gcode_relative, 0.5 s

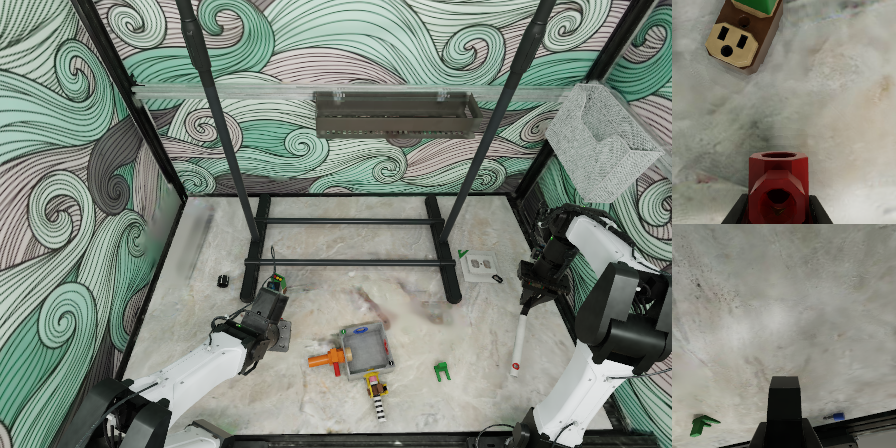R 303 -398 107, -26 9 -96, -43 -90 3, 14. L 260 215 42, 45 -4 -89, -11 -99 0, 30. Camera -52 74 844, 63 -1 -78, -1 -100 1

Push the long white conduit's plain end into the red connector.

T1 G91 G1 X26.1 Y56.9 Z19.2 A-0.5 B-3.0 C-11.6 S0.0
T2 G91 G1 X5.0 Y-9.9 Z1.3 A0.0 B-0.2 C-12.3 S0.0
